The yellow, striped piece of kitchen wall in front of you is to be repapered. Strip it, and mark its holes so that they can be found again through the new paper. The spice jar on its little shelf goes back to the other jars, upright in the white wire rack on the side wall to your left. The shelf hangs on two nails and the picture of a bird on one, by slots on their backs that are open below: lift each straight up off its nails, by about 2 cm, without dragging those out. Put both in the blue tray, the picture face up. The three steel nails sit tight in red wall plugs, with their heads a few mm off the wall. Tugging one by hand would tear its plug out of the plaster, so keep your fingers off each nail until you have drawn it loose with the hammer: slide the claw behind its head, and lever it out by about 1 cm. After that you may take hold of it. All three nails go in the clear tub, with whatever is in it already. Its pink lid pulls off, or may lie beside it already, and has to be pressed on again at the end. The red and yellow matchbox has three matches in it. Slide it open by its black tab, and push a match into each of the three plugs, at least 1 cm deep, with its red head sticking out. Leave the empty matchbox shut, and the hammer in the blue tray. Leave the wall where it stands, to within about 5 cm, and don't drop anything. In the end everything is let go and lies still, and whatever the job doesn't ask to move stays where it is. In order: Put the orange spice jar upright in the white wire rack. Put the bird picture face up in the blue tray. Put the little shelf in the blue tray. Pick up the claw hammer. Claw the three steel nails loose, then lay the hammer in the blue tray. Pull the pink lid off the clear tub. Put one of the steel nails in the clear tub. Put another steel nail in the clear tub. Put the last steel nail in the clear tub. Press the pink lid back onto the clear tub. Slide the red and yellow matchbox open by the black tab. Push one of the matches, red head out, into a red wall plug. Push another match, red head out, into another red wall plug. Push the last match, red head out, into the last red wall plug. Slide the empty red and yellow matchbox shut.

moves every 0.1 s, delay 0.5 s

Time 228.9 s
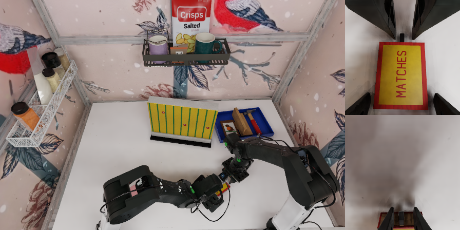C550 R562722341486598489556498417028 L543721329549579536557502418087

R499499501 L498502499
R499499501 L498502499
L498501499
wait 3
R499499501501500501473 L499500500500500500470
R499499501501500501473 L499500500500500500470
R499500501501500501489 L499500500500500500485
R499500501501500501495 L500499500500500500494
R499500501501500501495 L500499500500500500494
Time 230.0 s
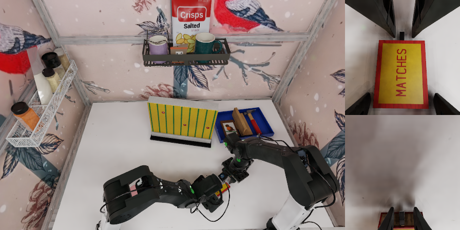C550 R562722341486598489556498417028 L543721328549579536557502418087

R499500501501500501495 L500499500500500500494
R507499506501500500495 L500499500500500500504
R515499512502500499495
R521499516502500498495
